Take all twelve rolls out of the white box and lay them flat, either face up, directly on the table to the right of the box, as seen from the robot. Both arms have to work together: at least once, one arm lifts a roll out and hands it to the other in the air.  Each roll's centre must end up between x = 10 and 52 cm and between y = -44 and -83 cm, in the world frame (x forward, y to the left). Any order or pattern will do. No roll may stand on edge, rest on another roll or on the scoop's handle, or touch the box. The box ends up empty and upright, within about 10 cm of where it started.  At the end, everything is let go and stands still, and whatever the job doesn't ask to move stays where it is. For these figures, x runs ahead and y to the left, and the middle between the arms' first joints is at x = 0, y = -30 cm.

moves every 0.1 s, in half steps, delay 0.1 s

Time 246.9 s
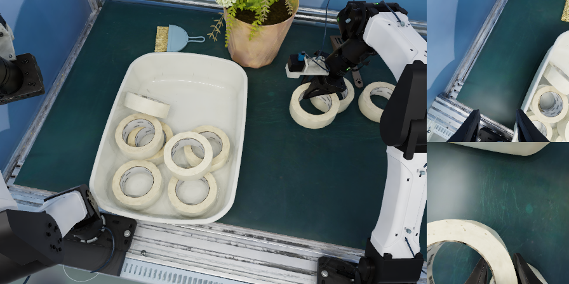C561 R558667375454589499492496600026 L410625347484587546594499533042

R481530487487498515490
R482536483485498515490
R484542479482498514490
R483540477482498514490
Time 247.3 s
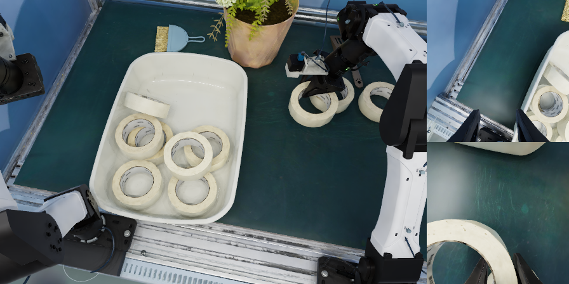C561 R558668377453588501491494599026 L410625347484587546594499533042

R483534477482498514490
R483528477482498514490
R483526477482498514490
R483526477482498514490
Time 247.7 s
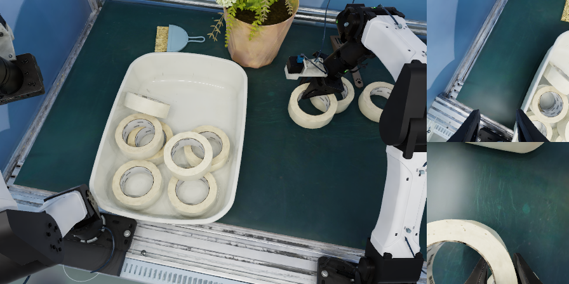C561 R558669377453588502491493599026 L410625347484587546594499533042

R483526477482498514490
R483526475482498514490
R483526475480498514490
R485526474480498514490
R485524474480498514490
R483524475480498514490
R483524475480498514490
R485524474480498514490
R483524475480498514490
R483522475482498514490
R483522475480498514490
R485524474480498514490
R483522475480498514490
R483522475482498514490
R483522475482498514490
R483522475480498514490
R485522474480498514490
R483522475480498514490
R483522475480498514490
R483522475480498514490
R485522474480498514490
R483522475482498514490
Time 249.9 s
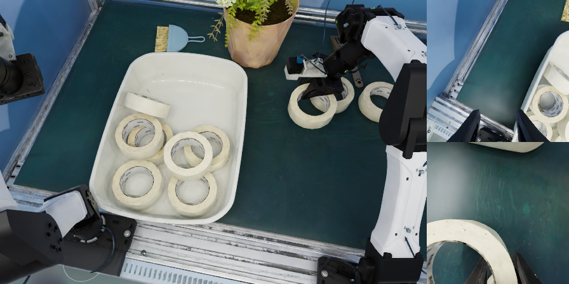C561 R558670377452588500491494599026 L410625347484587546594499533042

R486518478484500511490
R488510482486500511490
R488508482488500510490
R488508482488500510490
R488508482488500510490
R488508482488500510490
R488508482488500510490
R490508481488500510490
R490510481488500510490
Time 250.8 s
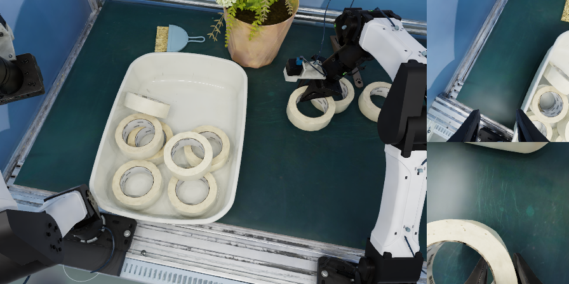C561 R557671376451587499491496599026 L410625347484587546594499533042

R490510481487500509490
R493512483487500507490
R493512483487498507490
R493512483489498506490
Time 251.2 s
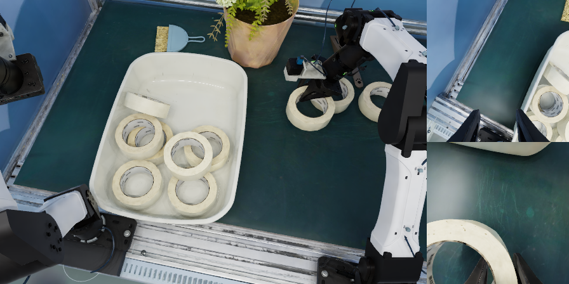C561 R557672376450587498491497600026 L410625347484587546594499533042

R493508485491500506490
R493504487493500505490
R493504487491500506490
R493510487493500505490
R493516487493500503490
R495520487493500503490
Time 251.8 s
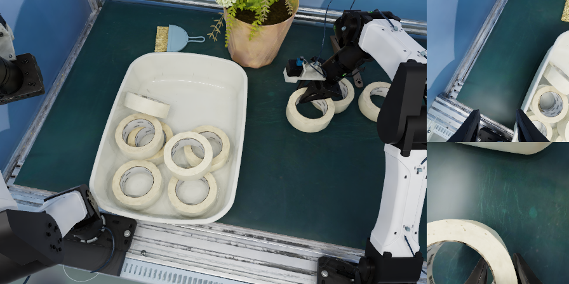C561 R557673375450587497491498600026 L410625347484587546594499533042

R496522489494500503490
R496524489
R496526489
R497520493
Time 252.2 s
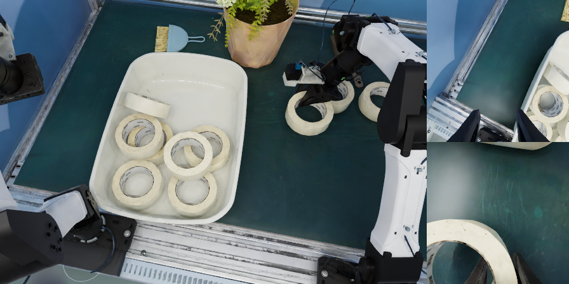C561 R557676374450587496491499600026 L410625347484587546594499533042

R495520495
R495522495
R496528491
R496528491494500501490
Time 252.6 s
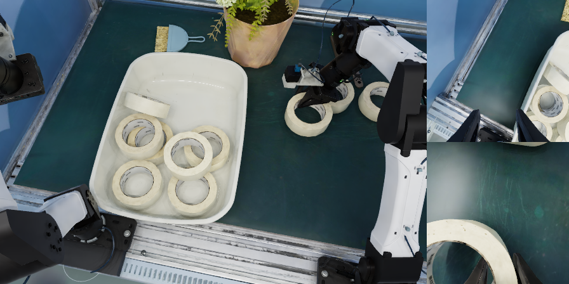C561 R557677375450587497491498600026 L410625347484587546594499533042

R496530491494500501490
R496530491494500501490
R496534491492500502490
R496534489492500502490
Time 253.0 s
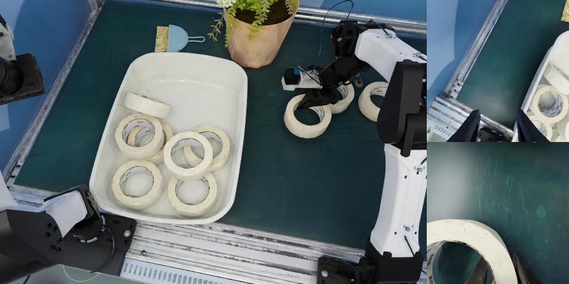C561 R557679375450587498491497600026 L410625347484587546594499533042

R496534489492500502490
R497536486492500502490
R498536488492500502490
R498534488492500502490
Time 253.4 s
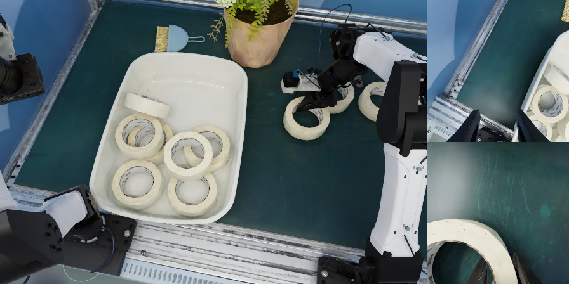C561 R557682375450587498491497600026 L410625347484587546594499533042

R496534489492500502490
R496534489492500502490
R495534487492500502490
R498532488492500502490
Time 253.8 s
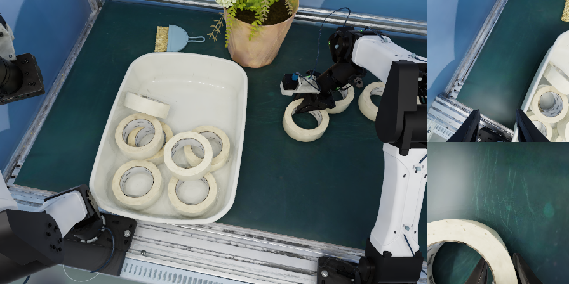C561 R557684375450586498491497600026 L410625347484587546594499533042

R500500500500500500490
R500500500
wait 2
R500502500500500500517
R500502500500500500517
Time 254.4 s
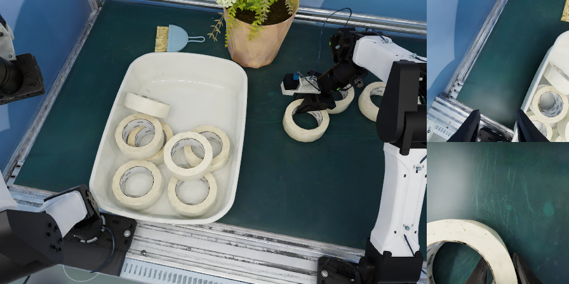C561 R557684375449586498492497600026 L410625347484587546594499533042

R500502500500500500515
hold
R499502496
R499502496
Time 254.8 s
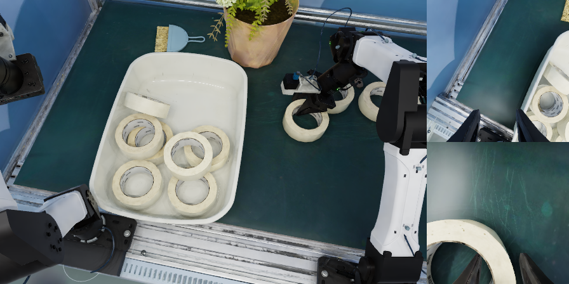C561 R557684375449586499492496600041 L410625347484587546594499533042

R499496496
R500490498
R500468498
R500448500
R498422500
R497406494
R485400472493504495500
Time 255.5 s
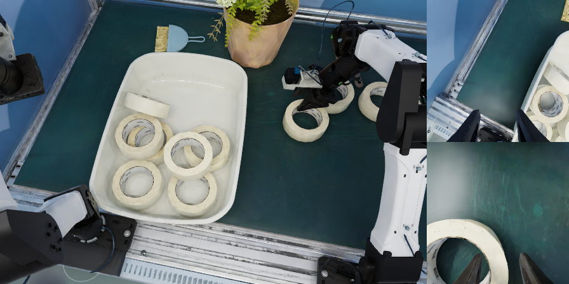C561 R557678377449586499492496600041 L410625347484587546594499533042

R470398451491506494500
R458414431488510488500
R452434420485514487500
R454456411481518483500
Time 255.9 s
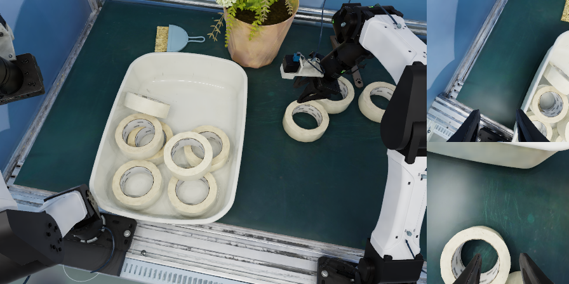C561 R552664371451587499493497600041 L410625347484587546594499533042

R463472413482522481500
R467478415484524481500
R472478416488524480500
R482480446495520485500
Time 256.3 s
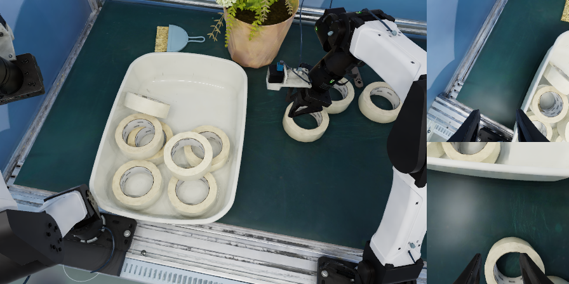C561 R544659355459591493502508600041 L410625347484587546594499533042

R486484448497522486500
R488488439495524485500
R485490421495524483500
R486486446497518486500
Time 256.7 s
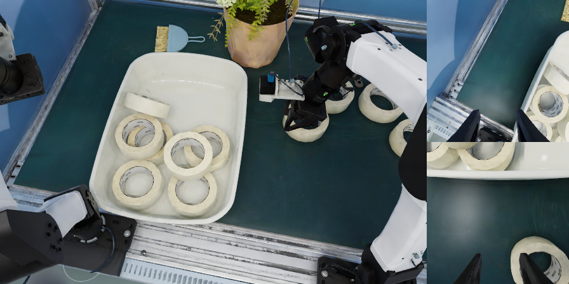C561 R541658344465593493511511599041 L410625347484587546594499533042

R476482460499522486500
R467484468499528482500
R450484485498532480500
R434476505499530482500
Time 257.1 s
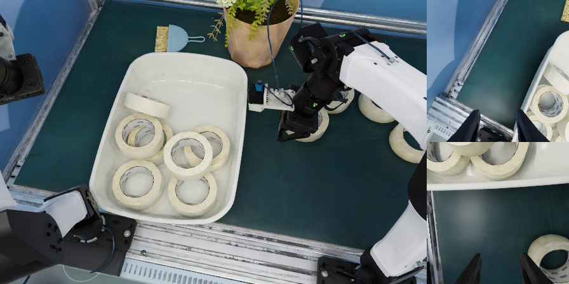C561 R534655337471596495520511597041 L410625347484587546594499533042

R439472530501530485500
R436480539501530485500
R435494531497530484500
R429496524497528484500
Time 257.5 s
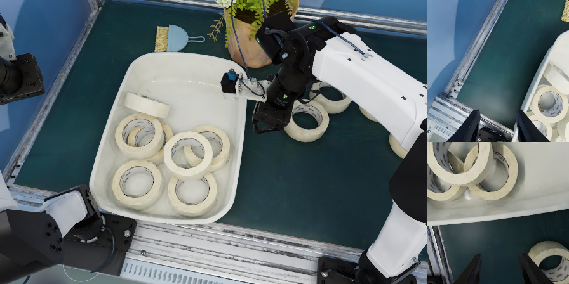C561 R524650342475597500530508595041 L410625347484587546594499533042

R450498516498522488500
R451500511500524488500
R445500511500524488500
R425500514502526487500
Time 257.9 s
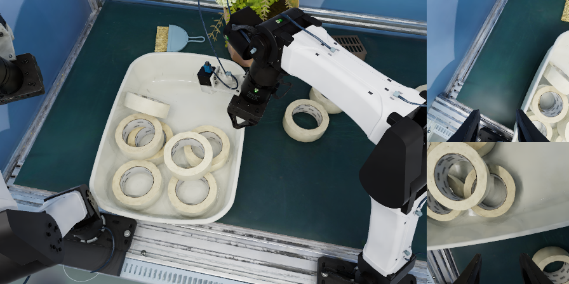C561 R512648344480598502540506591041 L410625347484587546594499533042

R440504507502520491500
R447512498502522489500
R453514497502522489500
R444512505505522493500
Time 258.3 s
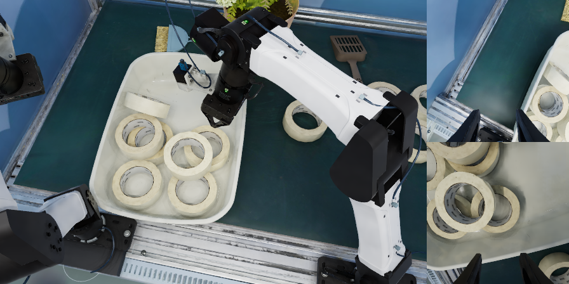C561 R502648344482598504546504589041 L410625347484587546594499533042

R449516502505518493500
R463522497503516493500
R474524501503514493500
R478526504503512493500
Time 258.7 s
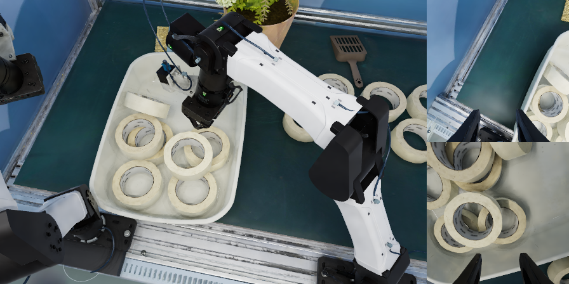C561 R493650343484598506553503585041 L410625347484587546594499533042

R479524506503510495500
R481522506505508495500
R483518507506506497500
R485520509506504497500
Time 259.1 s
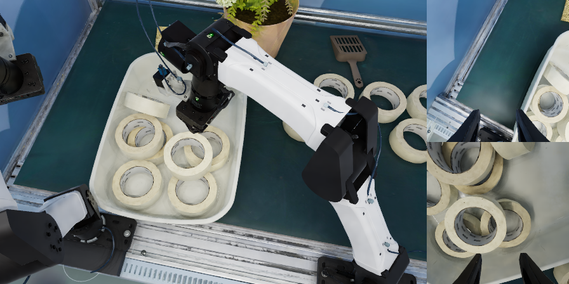C561 R491652342486599507556502583041 L410625347484587546594499533042

R490526510504504499500
R492530510
R493530507
R492516510
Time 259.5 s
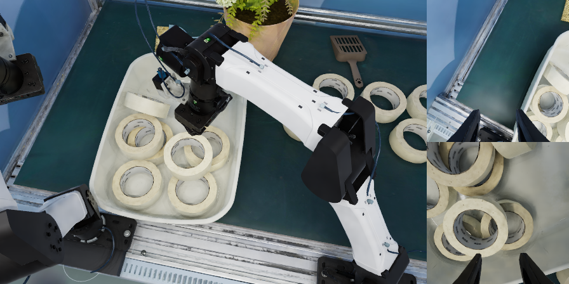C561 R491655342487599506557502582041 L410625347484587546594499533042

R492506510506502499500
R494506509506500499500
R494506509
R493506507
R493506507
R493506507
R493506507
R493506507
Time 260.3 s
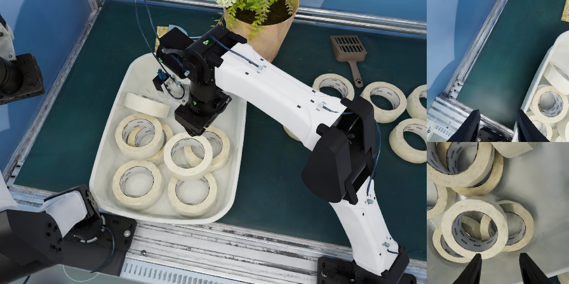C561 R491655342486599507557502582041 L410625347484587546594499533042

R493506507
R497506505
R499506504
R499506504
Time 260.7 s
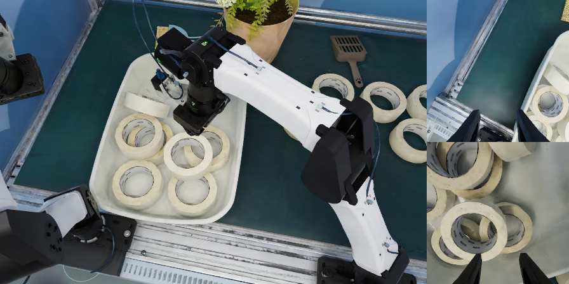C561 R490655343486599509557500582041 L410625347484587546594499533042

R498506502
R498506502
R498506502
R498506502
R498506502
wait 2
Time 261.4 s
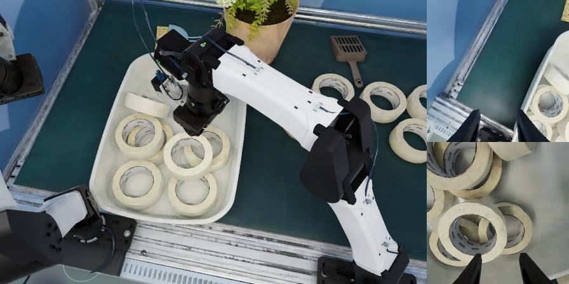C561 R490656343487599508557500582041 L410625347484587546594499533042

R498496502
R498496502
R498496502
hold
hold
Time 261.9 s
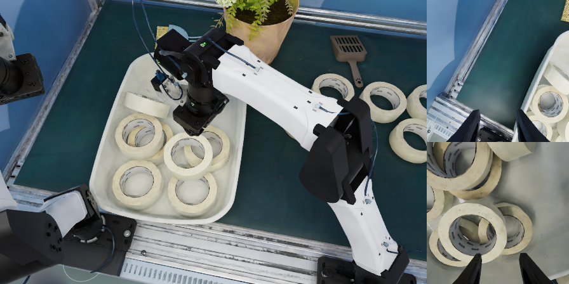C561 R490656343487599509557500582041 L410625347484587546594499533042

hold
hold
hold
hold
R502506500500502500520
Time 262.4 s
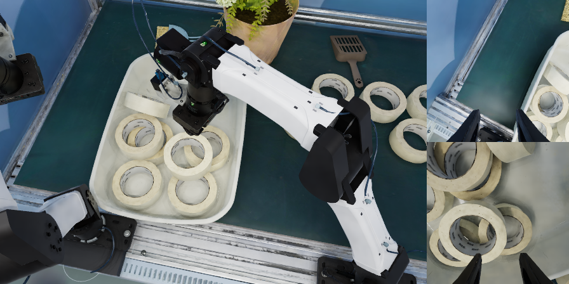C561 R490656343487599509557500582041 L410625347484587546594499533042

R500512500500502500520
R500528502502502502510
R502544502
R504548499504500501500
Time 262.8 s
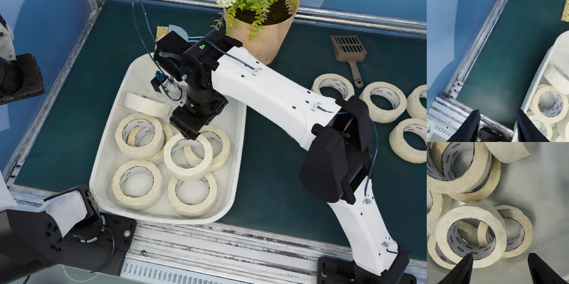C561 R490662343489599508557500582060 L410625347484587546594499533042

R499534504507500507500
R495524507510500508500
R492510510510500510500
R492494510512500512500
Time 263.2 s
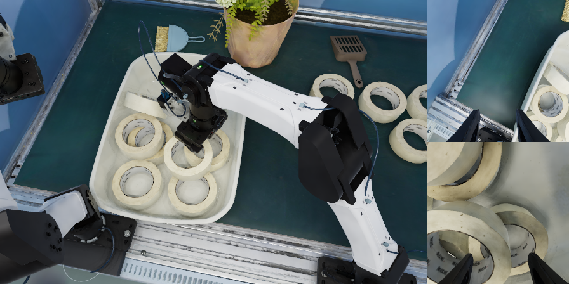C561 R491672342491599507557500582060 L410625347484587546594499533042

R493490507510500510500
R495488505508500509500
R495486505508500509500
R498490502507500507500
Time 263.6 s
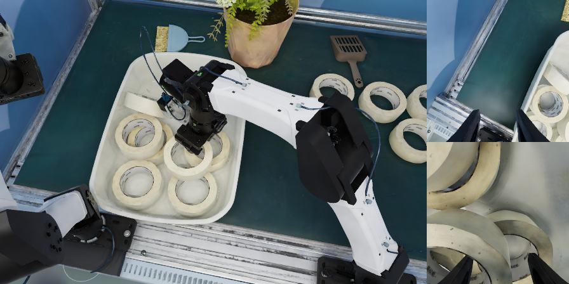C561 R490675343489599509557499582060 L410625347484587546594499533042

R502492500505500505500
R500488500505500505500
R498488500505500507500
R500486500505500505500
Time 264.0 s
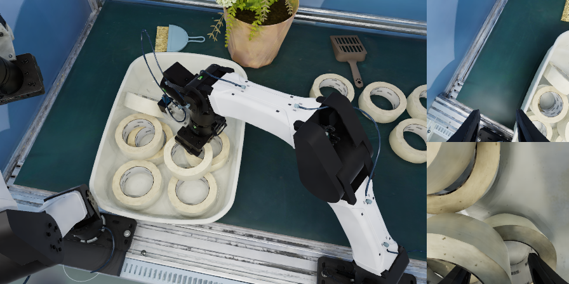C561 R490677344488599510557499582060 L410625347484587546594499533042

R502484498503500506500
R502484498
R502484498
R502484498
R502484498
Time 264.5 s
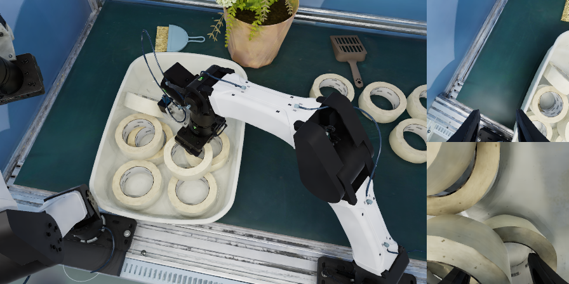C561 R490677344487599510557499582060 L410625347484587546594499533042

R502484498
R502484500
R500486500
R500490502
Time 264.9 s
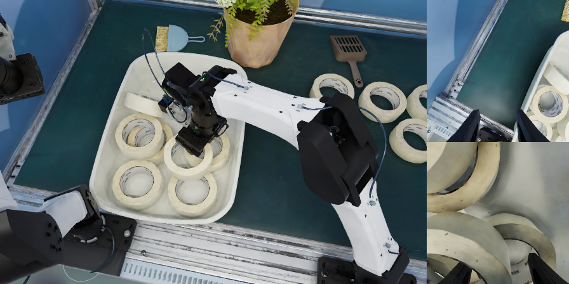C561 R490676343486598511557499582060 L410625347484587546594499533042

R502496500
hold
hold
R502496502
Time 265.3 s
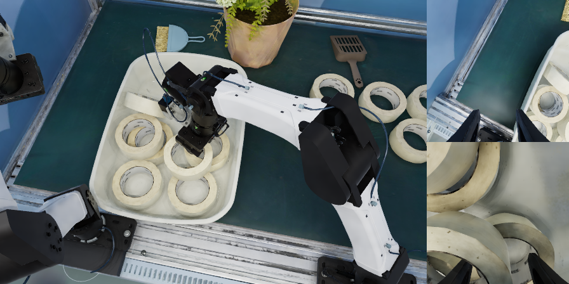C561 R490676343486598511557499582060 L410625347484587546594499533042

R500494502
R500494502
R500494502
R500494502
R500494502
R500494502
R500496502
R500496500
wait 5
R500498502500500500460
R500498500500500500460
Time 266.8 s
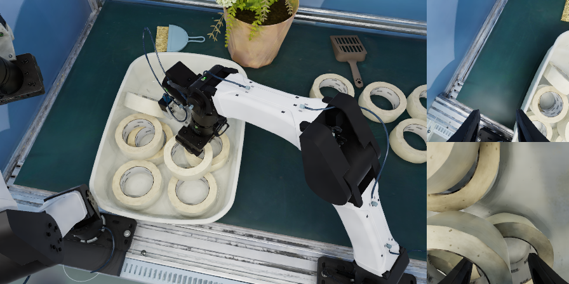C561 R490676343486598512557499582051 L410625347484587546594499533042

R500498500500500500460
R500498502502500500477
R500500502500500500479
R500500500500500500479
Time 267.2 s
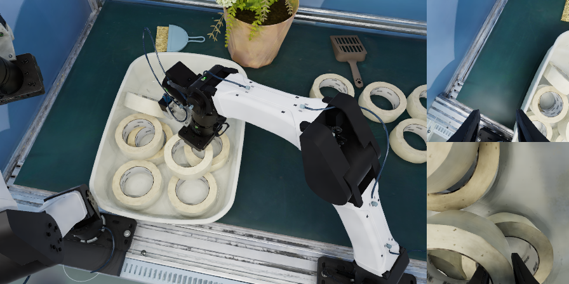C561 R491676343486598512557498582022 L410625347484587546594499533042

R500500500500500500479
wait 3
R500498500
R498488500
R496478501
R494450503
R493426505
R503412507
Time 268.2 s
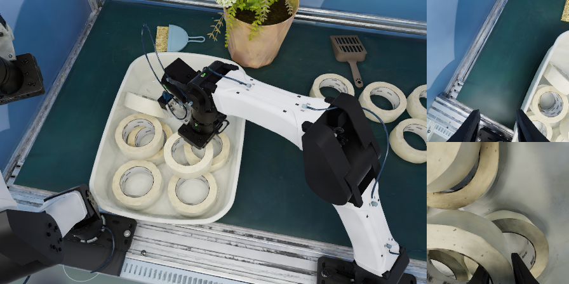C561 R490670344486598512557498582022 L410625347484587546594499533042

R517412503
R548432505495504497490
R571444511495508495490
R574458514495508497490
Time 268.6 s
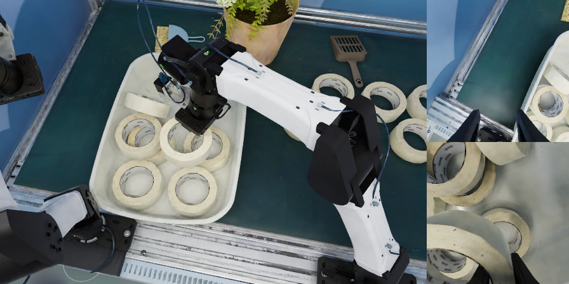C561 R493658346486598513559498580022 L410625347484587546594499533042

R576470516498510498490
R578484512498508498490
R583492511495508497490
R559494511
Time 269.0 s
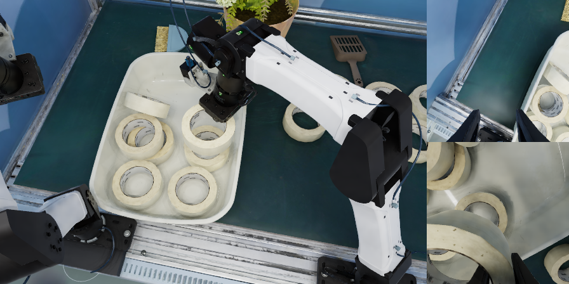C561 R507653349488598513565498576022 L410625347484587546594499533042

R561494511498506500490
R568494505498506500490
R580494503498508500490
R556490506
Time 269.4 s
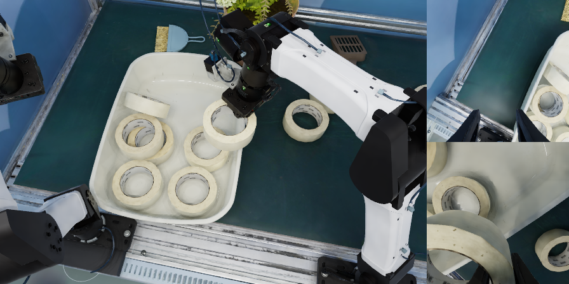C561 R519652351491599512570497571022 L410625347484587546594499533042

R558492507501506504490
R562496502501506504490
R574502494499508504490
R557498497501506504490
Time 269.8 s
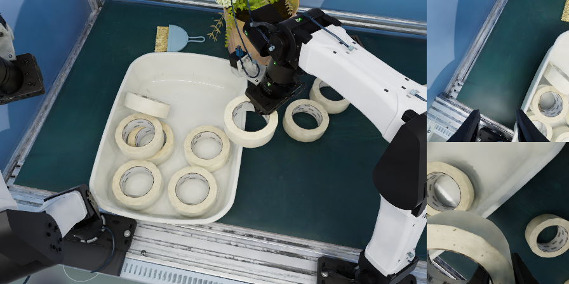C561 R531651351492599513575497567022 L410625347484587546594499533042

R557498497501506504490
R558500495501506504490
R571506486499508504490
R557504489499506504490
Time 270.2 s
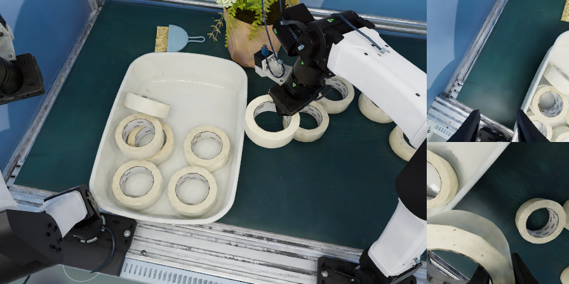C561 R543650350493599513579497561022 L410625347484587546594499533042

R558506497501506504490
R559510501501508504490
R567518499499510504490
R574520512499512504490
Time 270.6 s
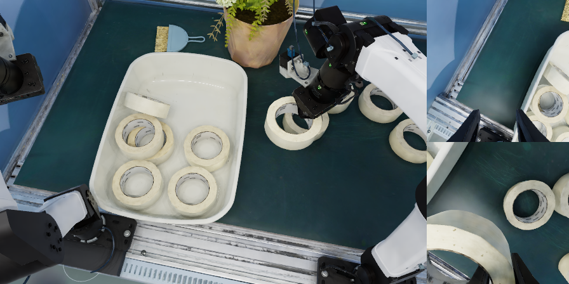C561 R555651349494599514584498555022 L410625347484587546594499533042

R572520527501512504490
R568522534501510506490
R542522527499506504490
R544530526497506505490
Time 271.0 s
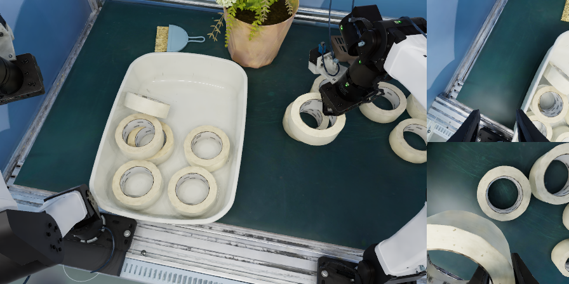C561 R569651353495598517589497545022 L410625347484587546594499533042

R550538529495506505490
R564542535495510505490
R555536532497508505490
R553532531499508504490
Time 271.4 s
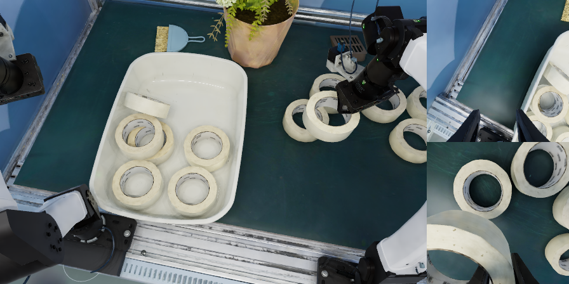C561 R579655355496599515592498538022 L410625347484587546594499533042

R557528532501506504490
R568532534501508504490
R557528530499506504490
R558532528499508504490
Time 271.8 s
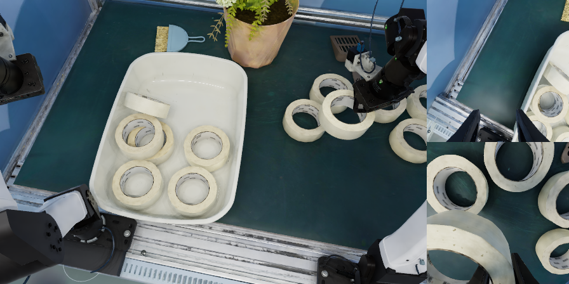C561 R590658357497599515595498531022 L410625347484587546594499533042

R557536524501508506490
R561540523501508506490
R548536519501506506490
R536546518
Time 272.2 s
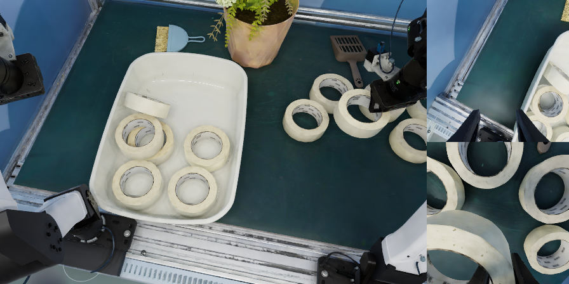C561 R601661359498599516597498524022 L410625347484587546594499533042

R519550517499498504490
R513556514497498507490
R512558508495498507490
R511556504495500507490
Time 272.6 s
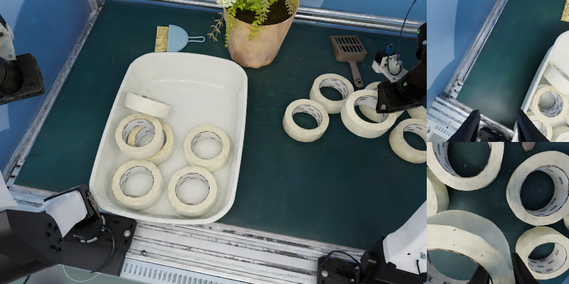C561 R604664361499599517597497523022 L410625347484587546594499533042

R507548503497498507490
R498544502497498507490
R494546503497496507490
R493546503495496507490
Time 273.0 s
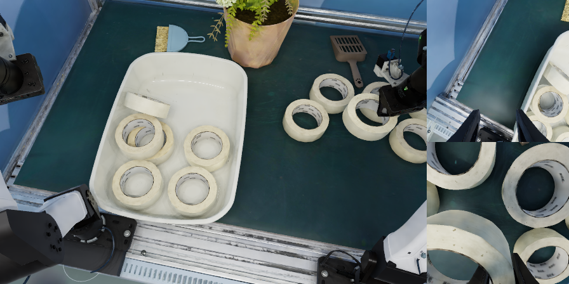C561 R606667361499598518597497523022 L410625347484587546594499533042

R492548502495498507490
R492548502495498507490
R492542500495498507490
R492536502495498507490
